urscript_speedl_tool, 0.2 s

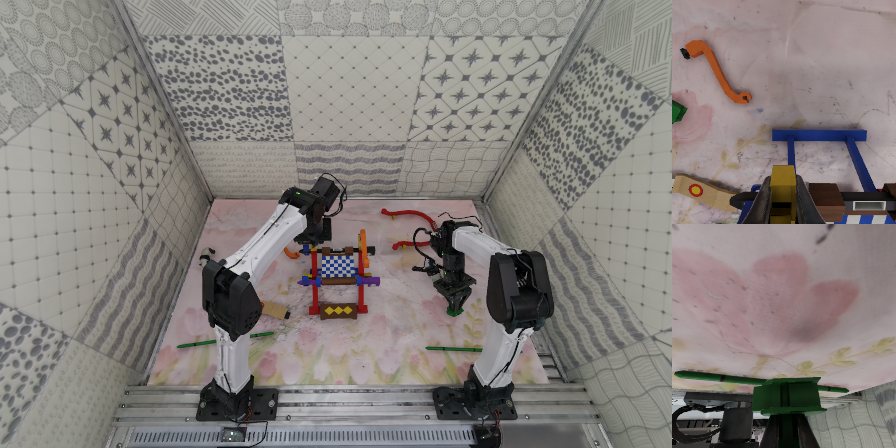R 359 812 355, 20 87 -45, 92 0 40, 14. L -63 687 511, -2 94 34, 100 0 3, 16. Camera 881, 0 77 64, 100 0 0

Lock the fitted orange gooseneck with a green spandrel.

speedl(in_tool([0.002, 0.003, 0.000, 0.00, 0.00, 0.00]), a=5) # right
rq_move(255) # right
speedl(in_tool([0.000, 0.000, 0.000, 0.00, 0.00, 0.00]), a=5) # left
rq_move(255) # left
